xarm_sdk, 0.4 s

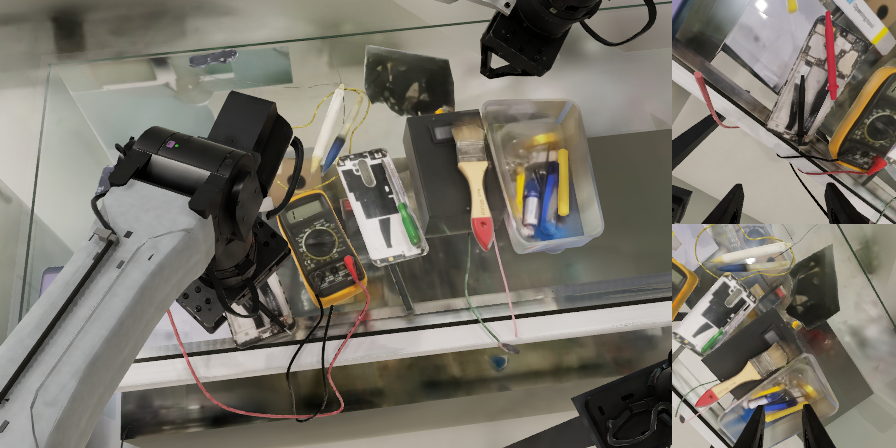R 375 -224 213, 26 13 -96, 65 -76 7, 28. L 256 115 136, 7 4 -100, 46 -89 0, 59. Camera 20 93 740, 40 -15 -90, -35 -94 0
right.set_servo_cartesian([375.4, -224.2, 213.4, 175.7, -16.6, 41.8])
right.set_gripper_position(255)
left.set_servo_cartesian([256.0, 114.7, 136.4, -179.9, -4.4, 27.1])
left.set_gripper_position(532)

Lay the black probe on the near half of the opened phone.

right.set_servo_cartesian([375.6, -224.2, 213.6, 175.6, -16.6, 41.9])
right.set_gripper_position(253)
left.set_servo_cartesian([242.2, 125.2, 160.2, -179.9, -4.3, 27.6])
left.set_gripper_position(541)
